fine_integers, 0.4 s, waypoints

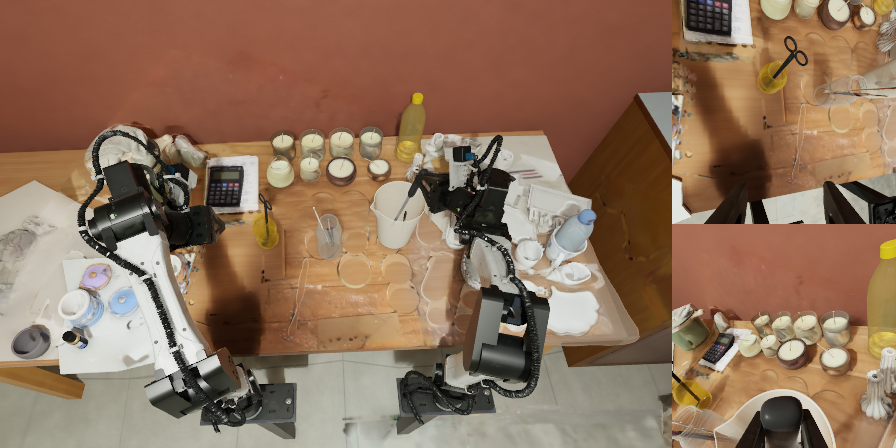R 431 -197 248, 79 56 -24, 47 -81 -35, 22. L 274 256 325, 48 -28 -83, -4 -95 30, 49. Camera -139 13 1000, 52 0 -85, -4 -100 -2
43101,-19738,24825,-20799,-2549,-14505,2190,27434,25584,32492,27442,519,7134,4883

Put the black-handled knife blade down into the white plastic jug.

43698,-19580,21683,-21028,-2332,-14227,0,27407,25584,32474,27448,523,7128,4978
